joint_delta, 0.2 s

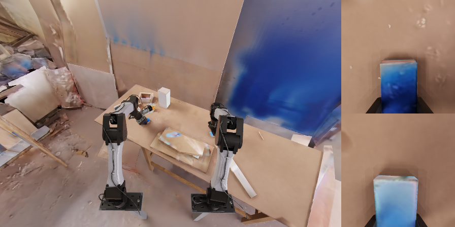R joints -8 124 91 -51 13 66, 419 -327 14, 5 -23 -97, -97 -25 1, 38. L joints 1 138 112 -51 18 50, 514 189 16, 21 -29 -93, -79 -62 2, 37. Camera -129 -34 835, 66 2 -75, 2 -100 -1

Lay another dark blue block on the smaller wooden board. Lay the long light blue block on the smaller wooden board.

R500500500500500500492 L501499500503501501495
